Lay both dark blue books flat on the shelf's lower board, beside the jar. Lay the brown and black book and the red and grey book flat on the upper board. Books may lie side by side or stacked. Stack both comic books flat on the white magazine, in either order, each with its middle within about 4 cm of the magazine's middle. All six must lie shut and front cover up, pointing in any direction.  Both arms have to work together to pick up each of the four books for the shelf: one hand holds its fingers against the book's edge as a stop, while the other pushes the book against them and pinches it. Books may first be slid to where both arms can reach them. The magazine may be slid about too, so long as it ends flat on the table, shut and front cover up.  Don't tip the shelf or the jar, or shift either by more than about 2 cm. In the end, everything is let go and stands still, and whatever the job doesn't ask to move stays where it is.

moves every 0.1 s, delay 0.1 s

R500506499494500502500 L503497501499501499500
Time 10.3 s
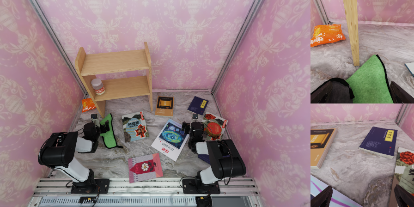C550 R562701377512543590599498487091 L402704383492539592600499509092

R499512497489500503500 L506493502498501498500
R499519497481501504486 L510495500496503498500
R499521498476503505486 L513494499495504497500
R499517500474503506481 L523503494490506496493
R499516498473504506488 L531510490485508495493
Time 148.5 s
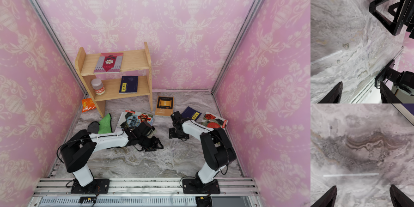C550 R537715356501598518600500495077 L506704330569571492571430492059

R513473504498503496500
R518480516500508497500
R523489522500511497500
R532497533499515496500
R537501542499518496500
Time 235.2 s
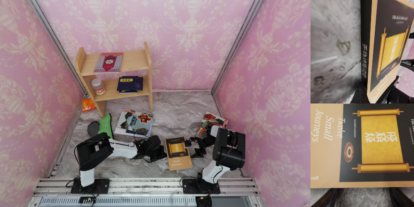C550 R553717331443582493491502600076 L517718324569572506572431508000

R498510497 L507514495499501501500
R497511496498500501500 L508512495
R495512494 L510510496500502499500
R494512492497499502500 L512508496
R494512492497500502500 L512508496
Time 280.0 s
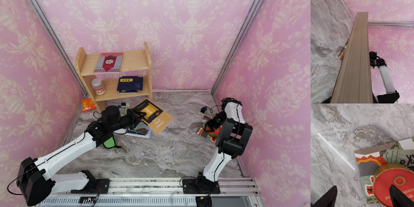C550 R589697368476597507581517557076 L482642357577525558521403514014

R559499567505564484500 L443394505511473483490
R559498567508564485500 L442393504512474483490
R558496566512563487500 L443400505511474484490
R557495566515562488500 L446406507509474486490
R552494561517556490500 L450408507510476486490
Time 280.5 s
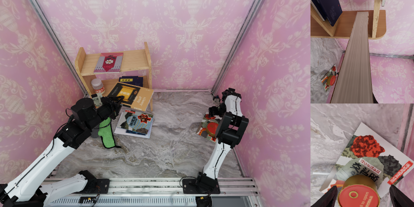C550 R608699391501598518599501489076 L457612362549514586507401512014

R549493558519550491500 L452408506511478486490
R539504547516538492500 L459416518512481486490
R532516538514529493500 L465422528513483487490
R523527526510518494500 L479437546512489489490
R517532519508511495500 L491449558512494490490
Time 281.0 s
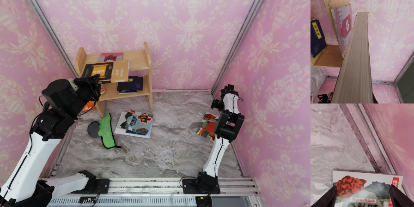C550 R618706404515595526586500449076 L436587373517505598495400506014

R512530511505506495500 L496466570509496492490
R510526509504504496500 L498476576507496494490
R510514509504503495500 L499473574508497494490
R510505509504503495500 L500469568510498493490
R510499510504503495500 L503473553511500494490
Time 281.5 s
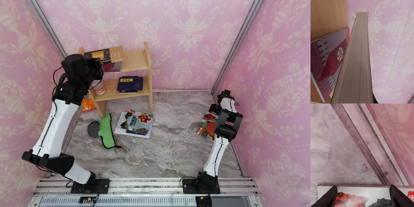C550 R618716403515596524585500447076 L430590406501512599494401512014

R510499509504503495500 L506480542512502494490
R510499509504503496500 L509483520511504495490
R511499509504503496500 L511478505513505495490
R510499509504503496500 L512478499513506495490
R510498509504503496500 L512482498512506495490
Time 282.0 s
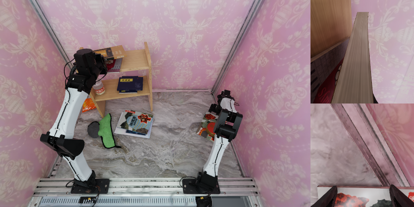C550 R618716403515596524585500447076 L429600418497518598495402518014

R510498509504503496500 L517483496509508498490
R510498509504503496500 L520488496506509503490
R511499509504503496500 L522489495501510512516
R511498509504503496500 L522490494496511519516
R510499508504503496500 L522487494496511520524
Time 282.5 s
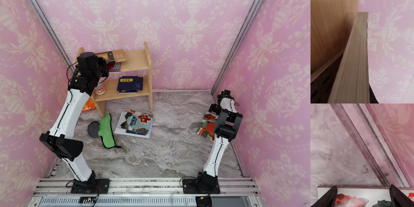C550 R618716404516596525585500447076 L429602417497521598503402521029

R509499507503503496500 L522484498498511517511
R509499506503503496500 L522493499498510515512
R508499505502503497500 L522496500498510515506
R508499505502503497500 L522493493499510513506
R508499505502503497500 L520485486501509510500
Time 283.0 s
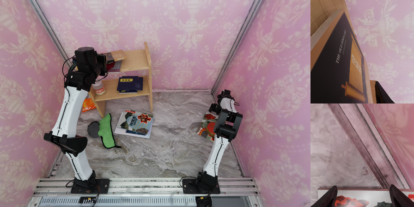C550 R619716404516595525585500447076 L431598414497526597523406526046

R507499505502502497500 L519486483501509507500
R508499505502502497500 L519489483501508504500
R507499505502502497500 L519495484499507502500
R508498505502502497500 L519498482498506499500
R508498505502502497500 L518497481498506498500
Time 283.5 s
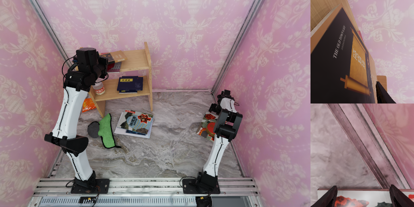C550 R619716404516595525584500446076 L433601409497533594532411532047

R508498505502502497500 L517497481499506497500
R508499505502502497500 L517499482499506496500
R507498505502502497500 L518505482497506497500
R507498505502502497500 L518505488498506497500
R507498505502502497500 L518505494498506497500
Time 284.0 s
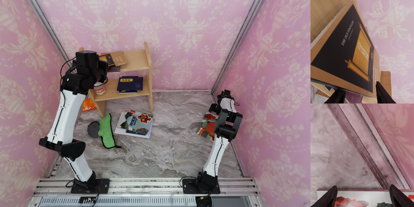C550 R619716404517595525584499446076 L433602402497537593532412536047

R508493505503502497500 L517504500499507497500
R510488506504501497500 L517502504499507498500
R510488506504501498500 L517502504500507498500
R510489506504501498500 L517502504500507498500
R509489507504501498500 L518500506501507497500
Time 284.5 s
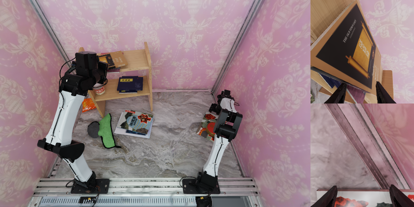C550 R619716404517595526584499446076 L433604401497539592533413538047

R507490506504501498500 L518498507502507497500
R507490506504501498500 L518497507503507497500
R507491505504501498500 L519495507503507496500
R508491505503501498500 L519495508503507496500
R508491505503501498500 L518494507504507496500
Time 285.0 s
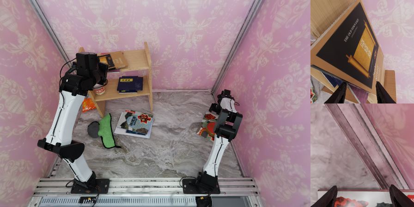C550 R619716405517595526584499446076 L433605401497540591533414539047

R508491505504501498500 L518494508504507496500
R508491505504501498500 L519494508504507496500
R507491505503501498500 L519494508504507496500
R507491505503501498500 L519494508504507496500
R507491505504501498500 L519494508504507496500
R508491505504501498500 L519494508504507496500
R508491505503501498500 L517494508504507496500
R507491505503501498500 L515495507503506497500
R508491505504501498500 L510500505501504498500
R508491505504501498500 L507503504
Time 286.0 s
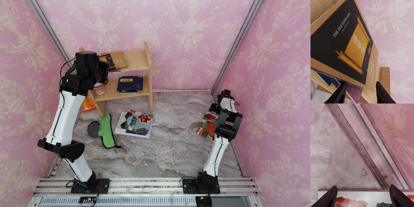C550 R619716405517595526584499446076 L436602402502537593532412534047

R508491505503501498500 L506503503
R507491505503501498500 L505504502
R507491505503501498500 L504504502
R508491505503501498500 L504504502
R508491505503501498500 L504504502
R508491505504501498500 L504505502
R508491505503501498500 L504505502
R508491505503501498500 L504505502
R508491505503501498500 L504505502
R508491505503501498500 L504505502
R497494503498502500490 L497502500500493490500
R485499502492503503490 L489500497502484479500
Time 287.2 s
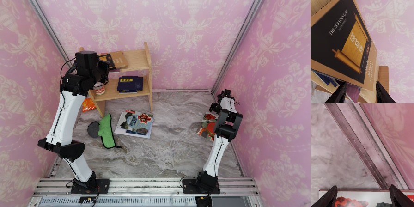C550 R619714405518595527584499446072 L437602402503536593530411533047

R481502507491502504483 L484500496503483478500
R476506510490501504488 L481498493503484481500
R481512507494500502494 L486502501501491488500
R490515503497500501500 L493506509500496492500
R498518498 L494501514502498496500
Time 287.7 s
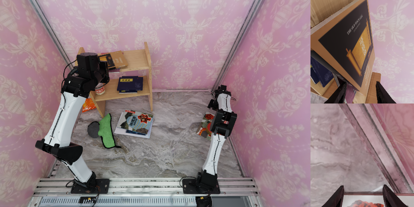C550 R614714412515596522585499447056 L435602403498533594508406533047

R502519499500501499500 L492497518504499498500
R501526496499501500500 L492501521504499500500
R500532492497502501500 L492504522503499501500
R500524492497502500500 L493507521
R499523490496501501500 L493511521
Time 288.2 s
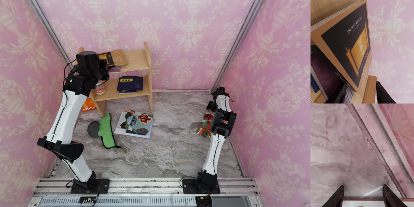C550 R614718411515596522585499447056 L433601409498529596506404529047

R495527483493501502500 L494513518
R491530476491501503500 L494513515
R486533467488501504500 L496506505499499501500
R481534460486501506500 L498501497500498500500
R477534456484499507500 L499501489
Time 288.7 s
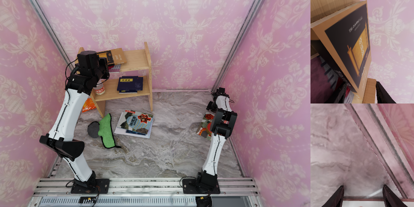C550 R613718411516595526584501446056 L432602412498527596506404527047

R474534451482497508500 L499501481499497499500
R468534447481495509500 L499502463498496499500
R464534443480494510500 L502502448497496499500
R460534437479493510500 L507505437497500502500
R459534434478493510500 L510507434497502504500
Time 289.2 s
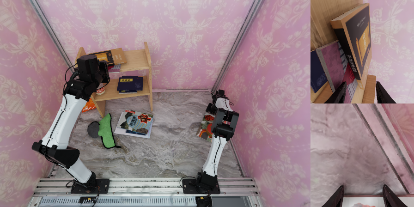C550 R610718405516595527585501447056 L435602399498527596506404527047

R458533432478493510500 L521517443496510505500
R458533432477493510500 L532522452495516506500
R458532433478493510500 L541534466493521508500
R459531434478493510500 L548541476493525509500
R460530434478493510500 L556556483491530511500
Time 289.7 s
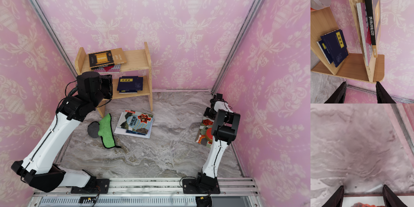C550 R603718395513596525587500451056 L448612381515533593519407530047

R460529434478493510500 L562566485489533513500
R461528434479492509500 L565566482489535512500
R461527433479492509500 L567563480490536512500
R462527433479492509500 L566564478491537511500
R463526434480493508500 L565565476491537510500
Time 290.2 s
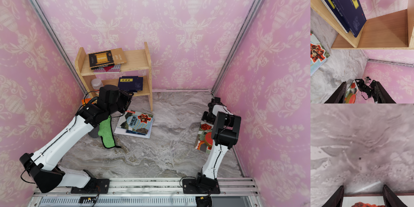C550 R597718386511597523590500456056 L473639375544551574546417531047

R464525434480493508500 L562565470491537508500
R464525433480493508500 L560562466492538506500
R465524433480493508500 L556562460492538504505
R466523432480493508500 L553562456492538503505
R467523432480493507500 L550563452491538502500
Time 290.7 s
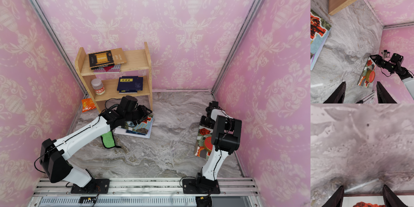C550 R590718377509597522592500461056 L495665362564564541565425516052

R468522432481493507500 L548563450491538501500
R469522432480493507500 L549558452492537500500
R470521433480493507500 L549552455493536499500
R500500500500500500500 L500500500500500500500
R500500500500500500500 L500500500500500500500
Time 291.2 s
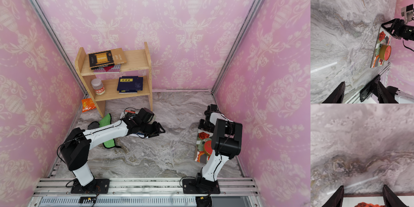C550 R586718369508597521594500465056 L511691346571571505571429497052

R503500506 L495486506502496498500
L499496500
L497502499
L497502498
L497502498
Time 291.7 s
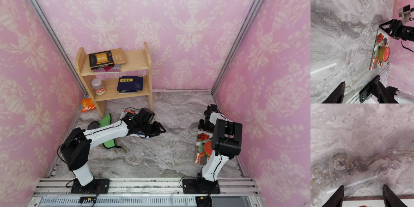C550 R587718371508598520594500465056 L511686349572568510569427497052

R504504494497498502500 L501511492498504501500
R508508490495495504500 L505520486497508501500
R511510482494495504500 L508531481495510502500
R512513474492496504500 L509541477494512503500
R506515471492498503500 L511541479494513502500
R500516470492499502500 L514535482495513501500
R495517464490500502500 L515532484495512500500
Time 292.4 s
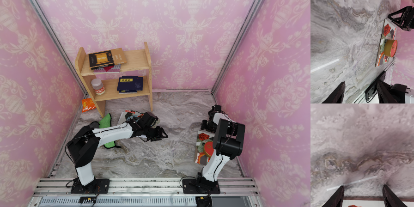C550 R590718370504598521595503468055 L514698344571570499570429492052

R492518457488501503500 L515530484495511500500
R491519454486501504500 L513524486496509500500
R490519452485502504500 L511519488496508500500
R488519450484502505500 L507509493497505500500
R487519447483502505500 L505503496498503500500
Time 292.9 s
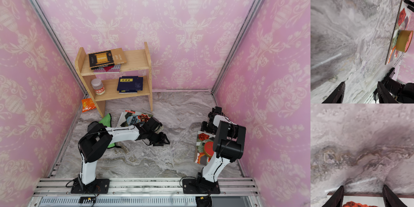C550 R590718368505597524595502469055 L518710339569571489570430489052

R486519445482502505500 L503499497
R485520445481502506500 L503499497
R485520446480502506500 L502499496
R485520446480502506500 L502500496
R488516455482502506500 L502500496
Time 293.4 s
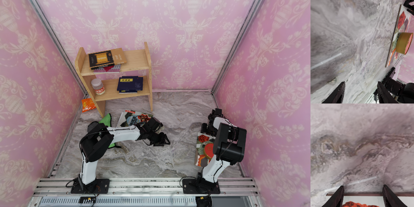C550 R589718364505597523595502469055 L518710339569571489570430488052

R491512463484502505500 L502500496
R495505477490502503500 L502500496
R500497490495502501500 L502500496
R500490490495502501500 L501500496
R500482489495502501500 L499502496
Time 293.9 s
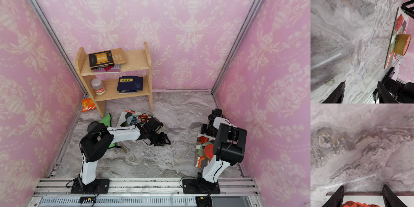C550 R589717362504598519595502469055 L519709339570570489569429487052

R500468489495501501500 L498503497
R501455490497501501500 L498504497
R499454482498501501500 L498504498
R496460472498501501500 L498503498
R492476457495501501500 L498503498
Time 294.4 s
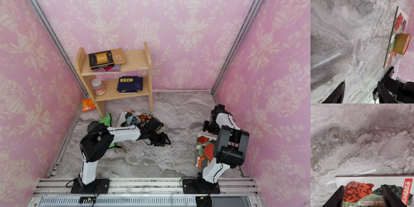C550 R589705359503599516594502467055 L519709339570570488569429488052

R490487449494500502500 L498503498
R486496433492500503505 L498503498
R484499422490500503505 L498503498
R483498417491500503506 L498503498
R482498417492499503500 L498502498
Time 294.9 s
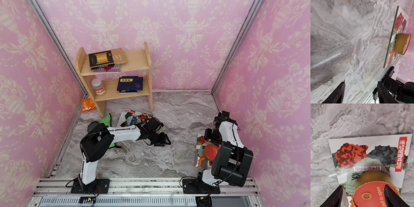C550 R585702336501600508594502465061 L519709339570571488570429488052

R484502428494500503500 L498501499
R484507439496499502500
R486510456497499501500
R487511468
R492507481
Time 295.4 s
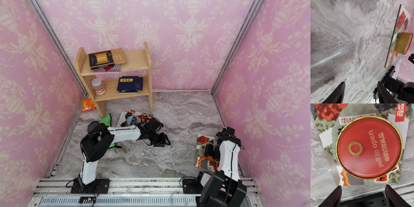C550 R580703315500600505593502462063 L518710338569571487570430488052

R495505489499499500500
R500502496500500499500 L496501501499499501500
R502500499500500498500 L492503503499497502500
R502500499 L492502503499497502500
L494502501499498502500
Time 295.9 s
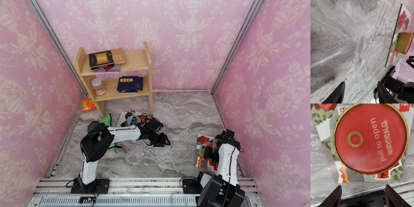C550 R579703314500600505593502463063 L518710338569571487571430488052

L494502501
L495501501
L495501502
L496501502
L496500503
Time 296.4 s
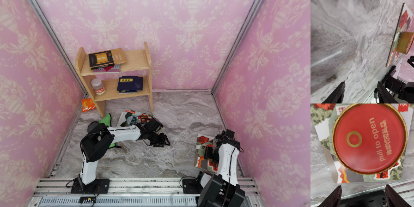C550 R580703314501600505593501462063 L518710338568572486571431489052

L496500502
L496500502
L496500503
L496500503
L496500503
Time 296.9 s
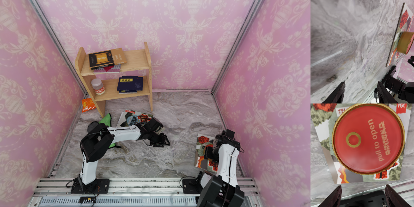C550 R580703313501600505593501462063 L518710338568572486571431489052

L496500503
L496500503
L496500502
L497500502
L497500502
L497500501
L497500501
R502504500502498500500 L497500501
R504507500504496499500 L497500501
R505516498503496500500 L497500501
R506521498502496500500 L497500501
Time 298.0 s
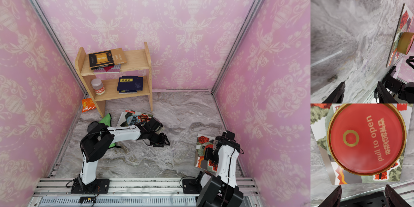C550 R581706312502600506593500463063 L517710338568572486571431490052

R504525499501497501500 L498500501
R503525501502498501500 L499498501
R505514513505499500500 L500498501
R507503523507500498500 L500497500
R510496531509500498500 L500497500
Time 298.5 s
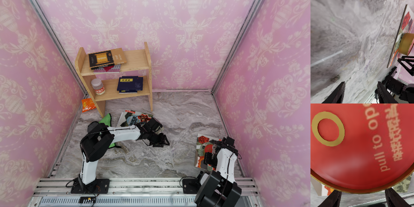C550 R582714311502600505593500463063 L517711338567573487572431490052

R511494535510500497500 L500497500
R513492538511500497500 L500497500
R513491541512500497500 L500497500
R515491545512501497500 L500497500
R515491547513501497500 L501497500
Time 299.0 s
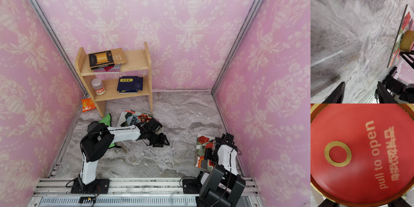C550 R585714319504599511593500464063 L517711338567573487572432491052

R515491549513500497500 L501497500
R515491549513500497500 L501497500
R515491548513500497500 L501497500
R515491548513500497500 L501497500
R514491548513500497500 L501497500
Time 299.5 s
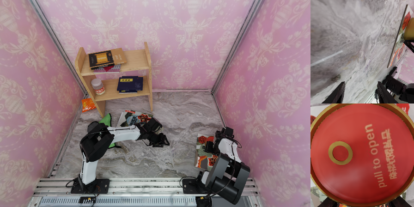C550 R590714332507598520593500463063 L517711338567573487572432491052

R514491549513499497500 L501498500
R514490549513499497500
R514490549513499497500
R513491548513500497500
R513491547512500497500
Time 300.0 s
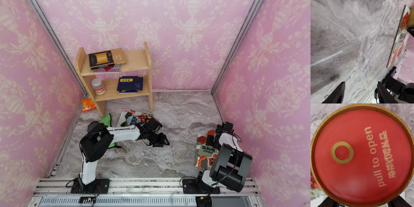C550 R594714344510596527593500464063 L517710338568573487572431490052

R513492545510500497500
R514493543508500497500
R513494539505500498500
R513494535504500498500
R511494530503500498500
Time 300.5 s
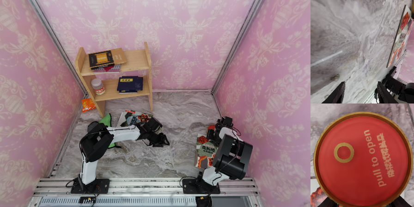C550 R598714355512594531593500464063 L517710338568573487572431490052

R508495526503500498500
R505496520
R504497517
R501499506500500500500
R498502498498499501500
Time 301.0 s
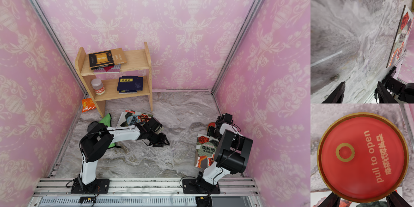C550 R600714358512594531593500464063 L517710338568573487572431490052

R496499488497501502500
R494496479496503502500
R492489469496507502500
R492481463497510502500
R500480467499520503500
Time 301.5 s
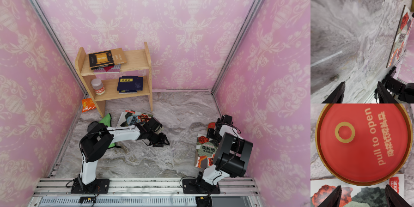C550 R597712351511595528592500461063 L517710338568572487572431490052

R506484471499529503500
R512489474498540505505
R515492473497548506505
R518494469497555506506
R520492467497558505500
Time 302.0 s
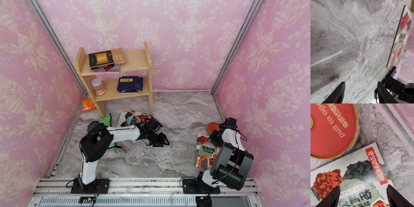C550 R600708340516597518565503424069 L517710338568572487572431490052

R521493467497560504500
R521494467497560502500
R519495467497558500505
R517496468496555500505
R513500470495546500505
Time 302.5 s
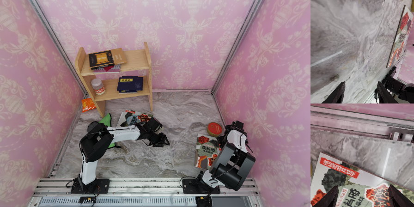C550 R607707327519598501501501400075 L517710338568572487572431490052

R509504471494538500500
R509508482497526499500
R512511491499518497500
R508515495499510498500
R505517496498505499500
